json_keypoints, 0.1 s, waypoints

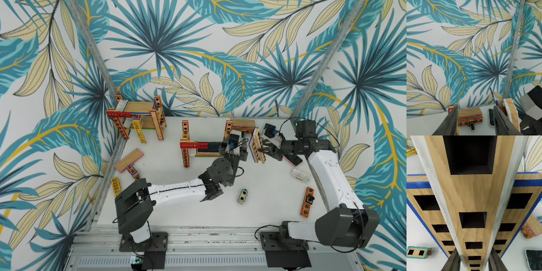R 329 -208 263, 43 70 -57, 90 -41 17, 31. L 303 -80 380, 92 -32 22, -35 -93 10, 42. Camera -114 65 896, 62 -2 -78, -1 -100 2
{"right": {"points": [277.4, -292.1, 331.8, 305.9, -198.0, 258.4, 351.7, -218.8, 267.3]}, "left": {"points": [192.2, -41.8, 353.8, 291.9, -109.3, 383.3, 313.6, -51.2, 377.1]}}

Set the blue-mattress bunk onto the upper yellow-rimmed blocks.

{"right": {"points": [283.0, -291.6, 330.8, 326.4, -199.0, 267.3, 344.4, -206.3, 272.0]}, "left": {"points": [160.9, -66.7, 301.0, 260.2, -130.0, 339.5, 282.0, -74.1, 326.2]}}
